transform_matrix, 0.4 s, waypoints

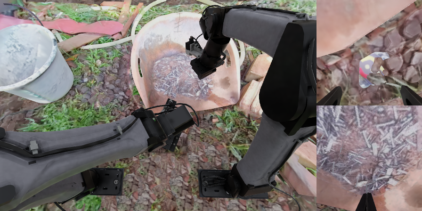R 382 -155 84, -2 4 -100, 52 -85 -4, 1. L 160 3 54, 21 -8 -97, -39 -92 -1, 85. Camera 53 0 590, 37 2 -93, 2 -100 -2
right matrix: 0.854 0.519 -0.018 0.382 0.519 -0.854 0.037 -0.155 0.004 -0.041 -0.999 0.084; gripper: 0.001
left matrix: 0.894 -0.394 0.214 0.160 -0.387 -0.919 -0.079 0.003 0.228 -0.013 -0.974 0.054; gripper: 0.085

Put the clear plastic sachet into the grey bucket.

right matrix: 0.854 0.519 -0.018 0.382 0.519 -0.854 0.037 -0.155 0.003 -0.041 -0.999 0.084; gripper: 0.000
left matrix: 0.895 -0.399 0.199 0.167 -0.384 -0.916 -0.112 -0.006 0.227 0.024 -0.974 0.012; gripper: 0.080
